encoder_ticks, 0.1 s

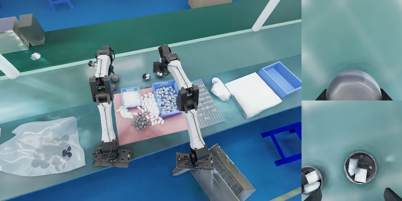R joints 21 150 148 -61 0 15, 566 -9 79, 43 17 -89, 13 -98 -13, 79. L joints 10 145 133 -70 -17 -63, 507 372 40, 9 32 -94, 96 -26 0, 59. Camera -151 32 940, 48 1 -88, 7 -100 2
2288,3756,3735,1357,2048,2219,79,2167,3698,3565,1255,1857,1326,59

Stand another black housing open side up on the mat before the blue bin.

2282,3666,3679,1311,1870,2398,83,2159,3595,3469,1381,1961,1302,48
